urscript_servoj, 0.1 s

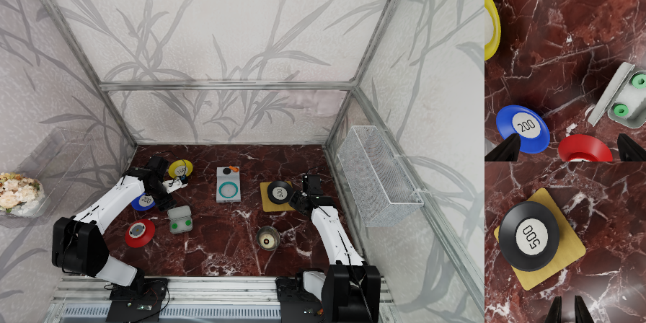R joints 0 70 48 -40 -1 33, 296 -310 123, 48 0 -88, -49 -83 -27, 15. L joints -13 90 71 -58 -4 44, 320 246 126, 23 2 -97, -81 -56 -20, 89. Camera -107 -85 905, 63 1 -78, 1 -100 -1
servoj([-0.0085, 1.2202, 0.8416, -0.6979, -0.0113, 0.5690]) # right
rq_move(215) # right
servoj([-0.2243, 1.5695, 1.2332, -1.0076, -0.0700, 0.7641]) # left
rq_move(12) # left

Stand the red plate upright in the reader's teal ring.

servoj([-0.1447, 1.4927, 1.1680, -1.0725, -0.0390, 0.9284]) # left
rq_move(9) # left
